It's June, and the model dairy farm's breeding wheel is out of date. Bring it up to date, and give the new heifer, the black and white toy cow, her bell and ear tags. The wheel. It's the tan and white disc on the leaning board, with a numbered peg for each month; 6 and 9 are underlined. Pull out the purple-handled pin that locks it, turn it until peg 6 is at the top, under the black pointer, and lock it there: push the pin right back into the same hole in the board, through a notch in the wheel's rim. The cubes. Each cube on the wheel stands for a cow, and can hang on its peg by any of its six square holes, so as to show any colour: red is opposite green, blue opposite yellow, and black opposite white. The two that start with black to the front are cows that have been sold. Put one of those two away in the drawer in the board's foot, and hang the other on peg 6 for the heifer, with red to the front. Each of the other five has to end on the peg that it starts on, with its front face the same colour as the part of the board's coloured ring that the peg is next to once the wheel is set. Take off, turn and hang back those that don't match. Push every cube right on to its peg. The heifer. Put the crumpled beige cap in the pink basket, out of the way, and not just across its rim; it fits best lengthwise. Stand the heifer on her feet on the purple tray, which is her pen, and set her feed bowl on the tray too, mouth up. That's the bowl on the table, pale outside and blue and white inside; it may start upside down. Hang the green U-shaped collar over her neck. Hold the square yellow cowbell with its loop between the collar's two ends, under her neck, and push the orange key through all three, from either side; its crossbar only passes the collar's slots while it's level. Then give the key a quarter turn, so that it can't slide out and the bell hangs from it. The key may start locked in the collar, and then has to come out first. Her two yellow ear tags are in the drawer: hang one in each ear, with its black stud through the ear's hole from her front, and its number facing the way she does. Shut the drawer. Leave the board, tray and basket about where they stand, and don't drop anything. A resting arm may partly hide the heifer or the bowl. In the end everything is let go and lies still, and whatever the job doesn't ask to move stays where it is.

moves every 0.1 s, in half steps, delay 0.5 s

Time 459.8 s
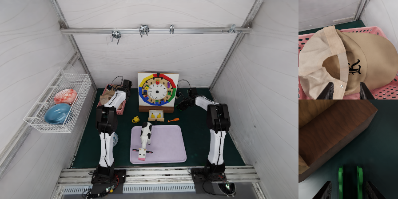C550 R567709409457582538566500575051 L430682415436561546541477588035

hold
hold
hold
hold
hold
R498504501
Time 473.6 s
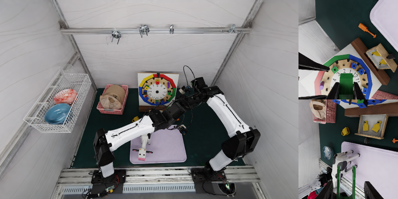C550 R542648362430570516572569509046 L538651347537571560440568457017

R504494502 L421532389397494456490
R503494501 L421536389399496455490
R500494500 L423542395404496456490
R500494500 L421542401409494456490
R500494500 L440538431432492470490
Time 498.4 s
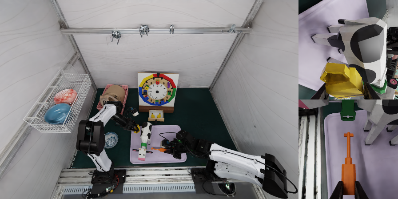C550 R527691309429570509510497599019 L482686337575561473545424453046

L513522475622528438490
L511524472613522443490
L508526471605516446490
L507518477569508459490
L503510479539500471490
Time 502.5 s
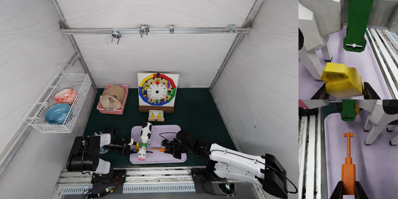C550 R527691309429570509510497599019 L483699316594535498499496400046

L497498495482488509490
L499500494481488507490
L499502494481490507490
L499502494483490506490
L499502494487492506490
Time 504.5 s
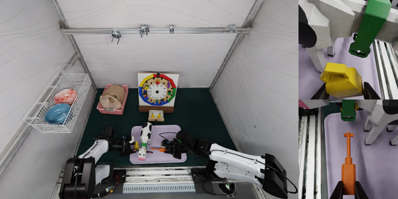C550 R527691309429570509510497599019 L481696316589544505513485402046

L394430496450506552490
L391424481444508554490
L408444473439502564490
L422464473438496574490
L440480483444486587490
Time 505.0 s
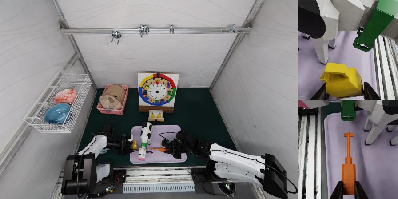C550 R527691309429570509510497599019 L474693319582557502519476405046

L448486497454476597490
L457494515474470599490
L460500530492466597490
L468540536505468587490
L477576543516472575490
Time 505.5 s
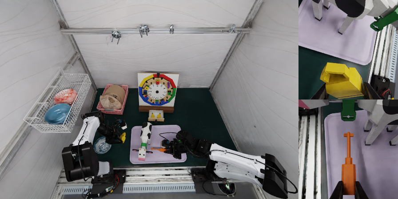C550 R527691309429570509510497599019 L458683324557581488531465412046

L480612524520478566490
L483632506518482559490
L484606486509492544490
L486574478500500531490
L489534490502500515490
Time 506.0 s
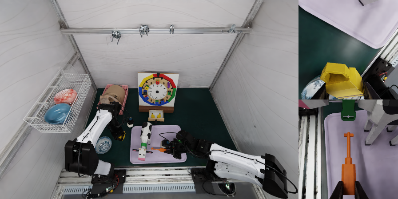C550 R527691309429570509510497599019 L456686329504598482556483419046

L488514500504498510490
L489504505503498508490
L489500502501498506490
L490500499500500507490
L490500499500500507490
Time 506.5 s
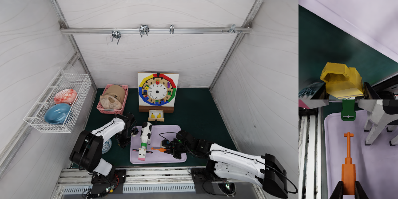C550 R527691309429570509510497599019 L456705323481596481559496419046

L490500499
L493500497
L495500496
L498500497
L498500497
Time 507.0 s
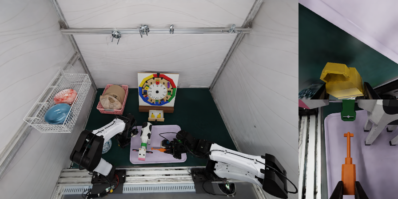C550 R527691309429570509510497599019 L455706324479596483560499420046

L500500496
hold
hold
hold
hold
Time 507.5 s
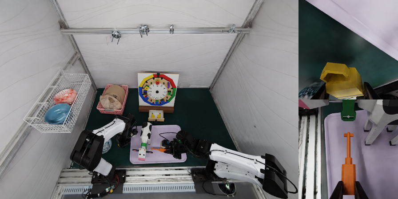C550 R527691309429570509510497599019 L454706324477596483560500420046

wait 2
L502510503502498496490
L503518508
L504520510
L506520513505500497490
L506520513507500496490
L505522511505500497490
L505522511
L503518508502498499490
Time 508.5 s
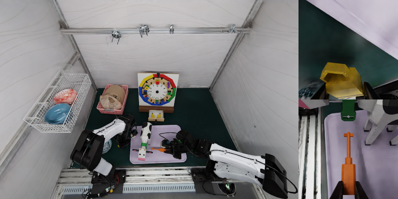C550 R527691309429570509510497599019 L454707323476595482560500420046

L502516503
L502510503
L503508505
L503504508
L504502510
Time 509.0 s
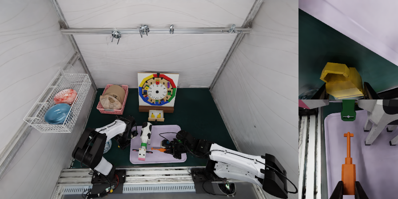C550 R527691309429570509510497599019 L454711323476595482560500420046

L503502508
L503502508
L503502508
L501502506
L501502506
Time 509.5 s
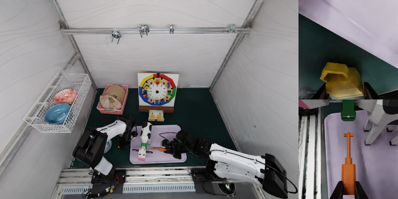C550 R527691309429570509510497599019 L454712322476595481560500420046

L501502506
L503502505
L503502505
L503502505
L503502505
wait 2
L501500502500500500514
L501500502500500500513
L501500502500500500511
L496498493
L495498489494500501500
L495496489494500501500
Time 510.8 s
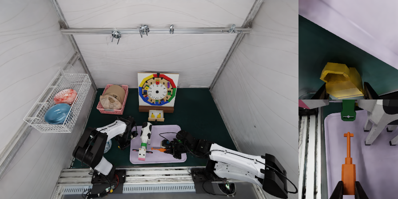C550 R527691309429570509510497599019 L454712323476595482560500420047

L496496490494502501500
L496496490
L499498494497490502500
L500498496500478500500
L502498499502460499500
L503498501502446499500
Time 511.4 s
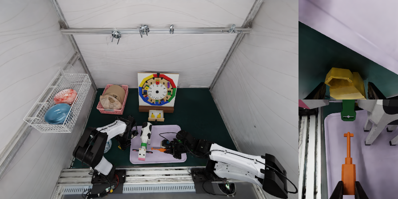C550 R527691309429570509510497599019 L455713324477596484561501421057

L504498502502442499500
L505496504504442500500
L504496507504458500500
L503496508504472500500
L503496508504484500500
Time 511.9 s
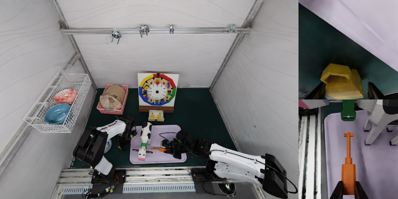C550 R527691309429570509510497599019 L454713322479596479569500428057

L503496508504490500500
L503496508504494500500
L503494508
L503496508
L503496508
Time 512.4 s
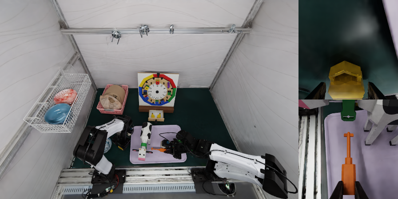C550 R527691309429570509510497599019 L453713322485596474586500449057

L503496508
L503496508
L501496506
hold
hold
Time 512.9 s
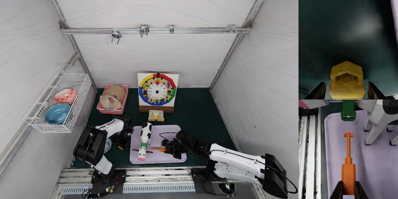C550 R527691309429570509510497599019 L453713322486596474587500452057

hold
L500498500500502500470
L500500500500502500470
L500500500500502500483
L500500500500502500490
L500500500500502500490
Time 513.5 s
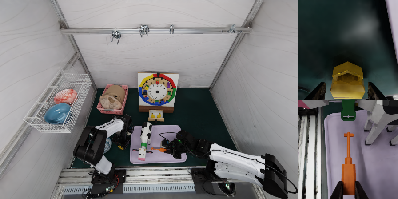C550 R527691309429570509510497599019 L453713323486596475588501452057

L500500500500502500490
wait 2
L497492492496502500490
L496482486491502501490
L500456477488506496490
L504434472486512490490
L518426465484526467490
L530428458480540446490
L541442448482554426490
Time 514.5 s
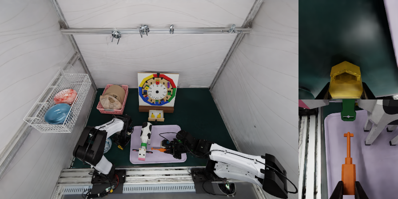C550 R527691309429570509510497599019 L453712323486596475588500452038

L549450443487564411490
L553456445503566404490
L554458447514564402490
L560472460531558403490
L566482478544554404490
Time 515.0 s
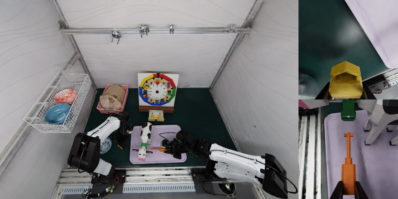C550 R527691309429570509510497599019 L456701320498596473580485442038

L577504506557550406490
L587518533569546407490
L592528549578542409490
L592530553582538409490
L586530547578532413490
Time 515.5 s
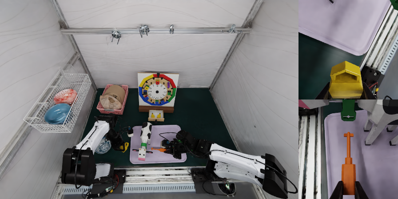C550 R527691309429570509510497599019 L462693313539589475541459418038

L582526541576528417490
L563522517547520440490
L545520496521514458490
L527506495510508475490
L516498492504504481490
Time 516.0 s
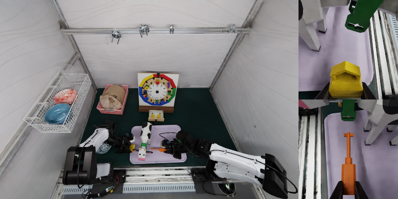C550 R527691309429570509510497599019 L476700315577563488499484401038

L511492495503502486490
L509494492500500488490
L509494492498500489490
L508494490497500488490
L508496490496500490490
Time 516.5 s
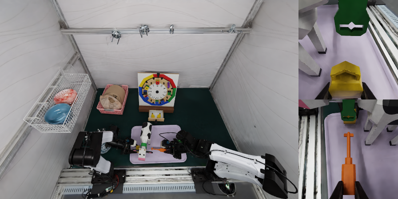C550 R527691309429570509510497599019 L483706316587547490488501401038

L505498492496500493490
L504500495
hold
hold
hold
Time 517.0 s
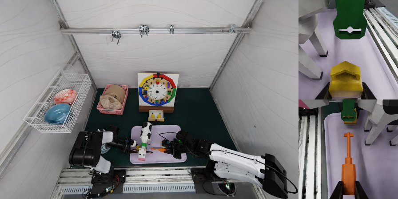C550 R527691309429570509510497599019 L483705316589544490488503401038

hold
L506498506501498497490
L512496511501498494490
L527492516502496485490
L536488520502496480490
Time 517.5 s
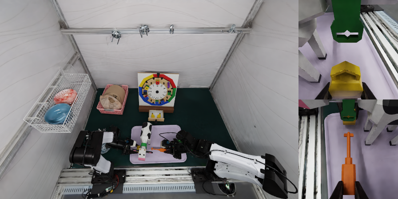C550 R527691309429570509510497599019 L484705316590542490488502401038

L542488514500498477490
L541484517501498478490
L532484520503498482490
L525486517502498485490
L520488513503498489490
L518490506502500492490
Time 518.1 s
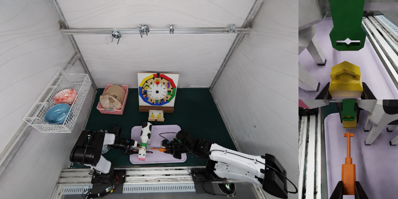C550 R527691309429570509510497599019 L489704315593535489487503401038

L513490506503500493490
L509492506502500496490
L504498502
L501502494500500500490
L500502496
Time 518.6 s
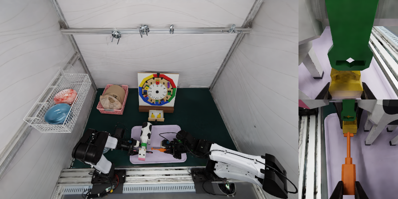C550 R527691309429570509510497599019 L494704314595527487487500401038

hold
L501498506
L501498506
L501498506
L501498506
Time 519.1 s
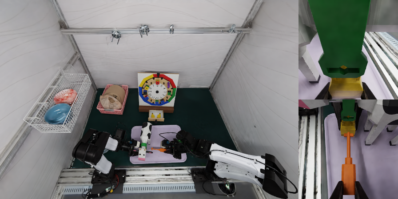C550 R527691309429570509510497599019 L494704313596526487486500401038

L500498504
hold
hold
hold
L500496500498500501490
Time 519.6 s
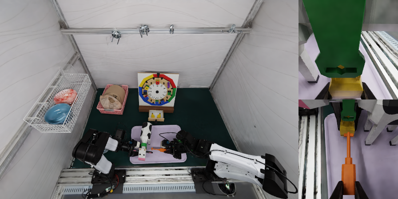C550 R527691309429570509510497599019 L494704313596526487486500401038

L499494498
L499484498496500500490
L501476497
L500468500
L502464503498500501490
L501470506500500500490
L501476506502500499490
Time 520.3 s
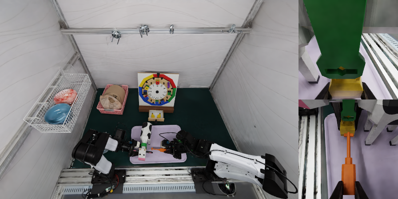C550 R527691309429570509510497599019 L494703313596526487486500401038

L502488503
L500492504
L501492506
L501492506
L501492506
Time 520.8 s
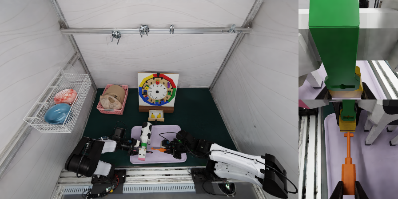C550 R527691309429570509510497599019 L494697313596525487486502401038

L501492506
L501494506
L502496503
hold
hold
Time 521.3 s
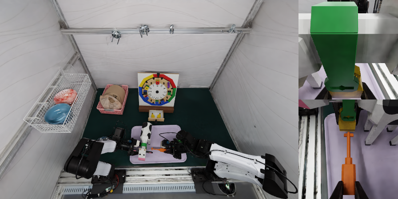C550 R527691309429570509510497599019 L494697313596526487486501401038

hold
R496498500 L499496498500498500490
R490496504501502502490 L499494498497498502490
R483492503 L499496498498498501490
R480490506
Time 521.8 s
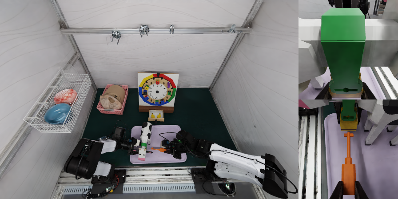C550 R527691309429570509510497599019 L495696314596525487487501401038

R478488509 L500504496
R475480513503504505490 L498504497
R472476513501504506490 L498506497
R474478511503504505490 L499506498
R476480510503504505490 L499506498
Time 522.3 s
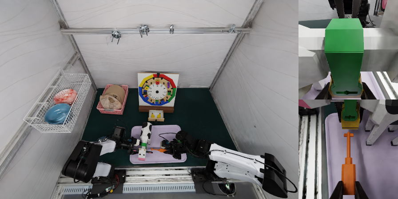C550 R526692308430571508509498600019 L495695314596525488487502401038

R479484508 L499506498
R482484509 L499506498
R485484510 L499506498
R486484511 L499504498
R487484510
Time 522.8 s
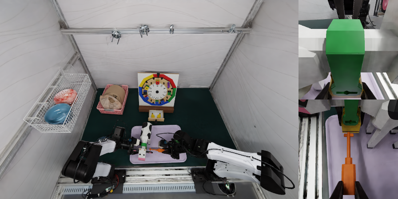C550 R524691309430571508509498600019 L495695314596525488487501401038

R487484510
R489484509
R490486506
R493492504
hold
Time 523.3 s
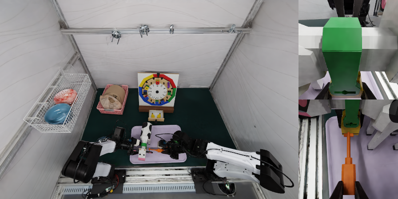C550 R523691308430571508510498600019 L495695313596525488487500401038

hold
hold
hold
hold
R497500502
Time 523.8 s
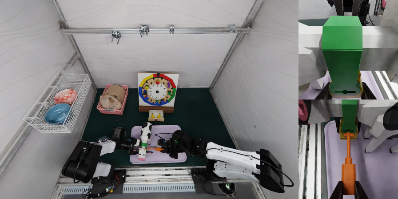C550 R521689309429569510511497599019 L495695313596526488487500401038

R492498503
R488498503
R483498503
R485500502
R487500501
R487498499500498500490
R493498500
R496498500
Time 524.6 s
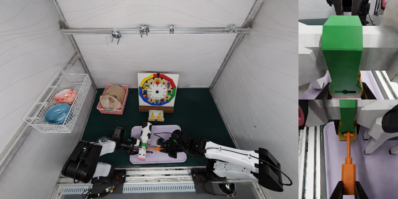C550 R520689310429570510511497599019 L495696313596526488488500401038

hold
hold
R496500500500502500490
R492500503499504503490
R485498502
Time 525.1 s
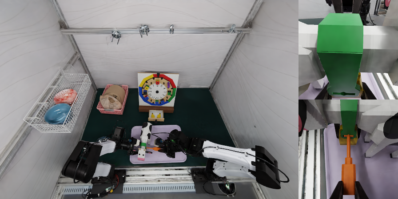C550 R518689310429570509511497599019 L495696313596526488488500401038

R483496503499504503490
R483496503
R487498501
R489500497
R492500498
R496500500
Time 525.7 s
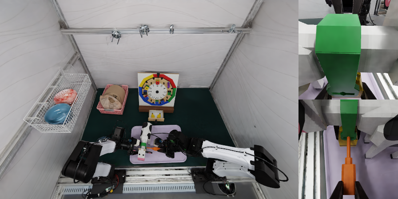C550 R516689310429570510512498599019 L495696313596526488488500401038

hold
hold
hold
R497498502
R492498503
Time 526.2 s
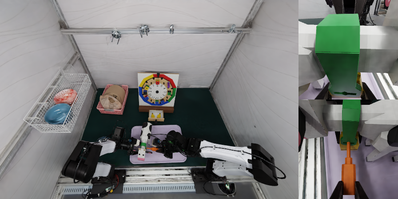C550 R514689310429570510512498599019 L495696313596526488488500401038

R488498503
R483496503
R487498501
R487498501
R485498502
R487498501
R488498500
